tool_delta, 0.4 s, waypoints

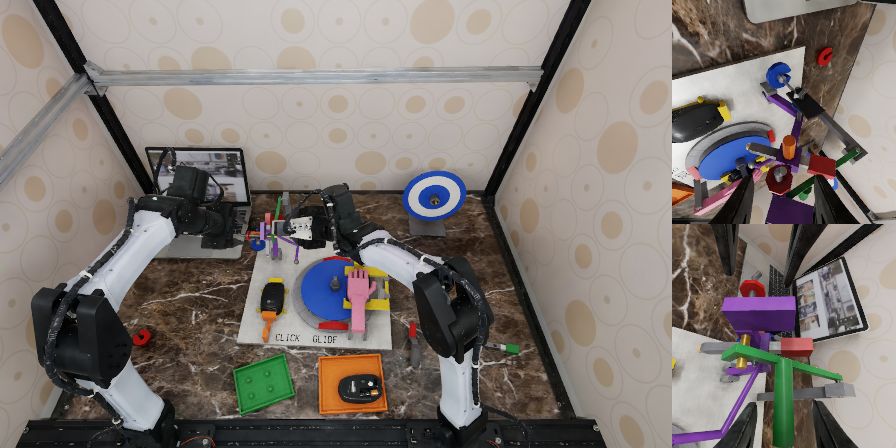R -110 684 576, -76 44 47, 4 -69 72, 43. L -235 678 547, 42 81 42, 6 -49 87, 46. Camera 879, 0 76 65, 100 0 0

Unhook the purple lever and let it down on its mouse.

R500499499501500500499 L491496520502495497499
